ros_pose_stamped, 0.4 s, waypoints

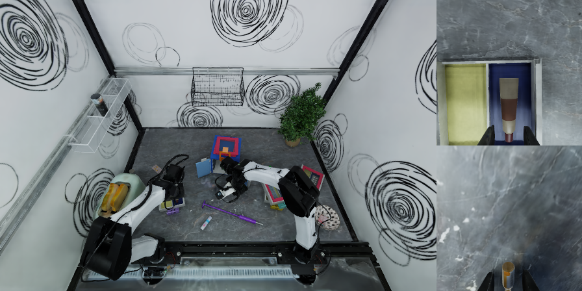R 285 -34 16, 9 6 -99, 84 53 11, 27. L 254 262 63, 32 10 -94, 26 -97 -1, 25. Camera -126 52 888, 64 0 -77, 0 -100 1
right_pose: {position: {x: 0.2851, y: -0.0341, z: 0.0162}, orientation: {x: 0.483, y: 0.874, z: 0.048, w: 0.023}}
right_gripper: {position: 0.0268}
left_pose: {position: {x: 0.2538, y: 0.2617, z: 0.0633}, orientation: {x: -0.977, y: -0.128, z: -0.169, w: 0.027}}
left_gripper: {position: 0.0247}

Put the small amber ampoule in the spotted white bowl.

right_pose: {position: {x: 0.2853, y: -0.0340, z: 0.0158}, orientation: {x: 0.485, y: 0.873, z: 0.049, w: 0.023}}
right_gripper: {position: 0.0032}
left_pose: {position: {x: 0.2536, y: 0.2618, z: 0.0632}, orientation: {x: -0.977, y: -0.128, z: -0.169, w: 0.027}}
left_gripper: {position: 0.0245}
